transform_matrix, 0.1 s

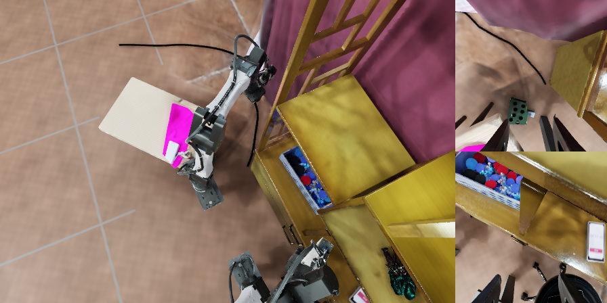R 205 -180 643, 61 18 -77, 44 -88 15, 57. L 340 423 539, 28 0 -96, 20 -98 6, 44. Camera 6 -12 1526, 13 26 -96, 90 -44 0
right matrix: 0.657 0.442 0.610 0.205 0.433 -0.884 0.175 -0.180 0.617 0.149 -0.773 0.643; gripper: 0.057
left matrix: 0.938 0.198 0.284 0.340 0.206 -0.978 -0.001 0.423 0.278 0.060 -0.959 0.539; gripper: 0.044

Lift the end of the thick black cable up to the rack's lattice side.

right matrix: 0.598 0.509 0.620 0.205 0.502 -0.840 0.205 -0.167 0.625 0.188 -0.758 0.633; gripper: 0.056
left matrix: 0.934 0.266 0.240 0.349 0.273 -0.962 0.003 0.428 0.232 0.063 -0.971 0.508
